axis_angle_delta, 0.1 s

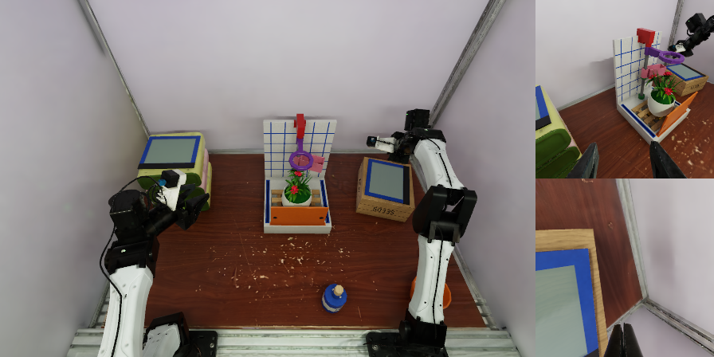R 608 -388 149, 57 -4 -82, 79 -25 56, 0. L 304 248 307, 79 -58 -21, -59 -81 0, 46. Camera -117 54 883, 63 2 -78, 1 -100 -1

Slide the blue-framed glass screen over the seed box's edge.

right position: -0.2 -0.3 -2.9; rotation: 0.42 0.89 0.19 3.2
left position: 0.0 0.0 0.0; rotation: 0.24 -0.07 -0.97 0.1; gripper: 4.6
